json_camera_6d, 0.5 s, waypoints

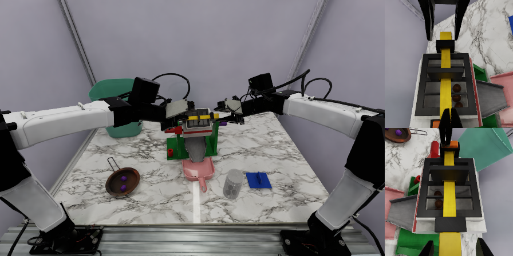R 105 -53 667, -84 19 51, -9 -97 22, 40. L -27 -39 630, 76 8 65, 11 96 -25, 0. Camera 636, 1 -77 -64
{"right": {"position": [0.105, -0.053, 0.667], "rotation": [-0.538, -0.145, -0.831, -0.085, -0.971, 0.225], "gripper": 0.040}, "left": {"position": [-0.027, -0.039, 0.630], "rotation": [0.644, -0.255, -0.722, 0.106, 0.964, -0.246], "gripper": 0.000}}

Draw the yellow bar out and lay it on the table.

{"right": {"position": [0.105, -0.051, 0.668], "rotation": [-0.537, -0.149, -0.830, -0.083, -0.970, 0.228], "gripper": 0.019}, "left": {"position": [-0.037, -0.023, 0.654], "rotation": [0.701, -0.270, -0.661, 0.104, 0.954, -0.280], "gripper": 0.000}}
